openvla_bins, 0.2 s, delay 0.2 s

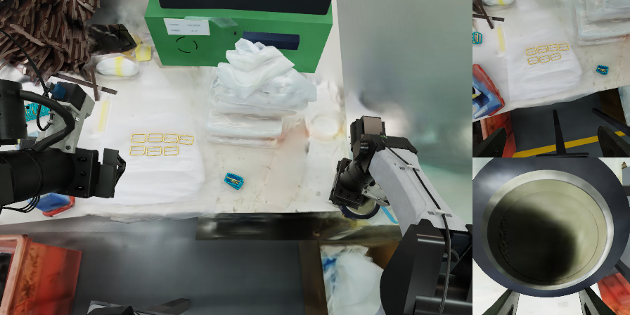R 267 89 746, 0 41 91, -35 85 -39, 61. L -231 8 468, 9 -9 99, 99 15 -8, 92. Camera 743, 0 -39 -92

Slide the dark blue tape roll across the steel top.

139 134 126 129 130 132 167 124 128 130 128 127 125 255
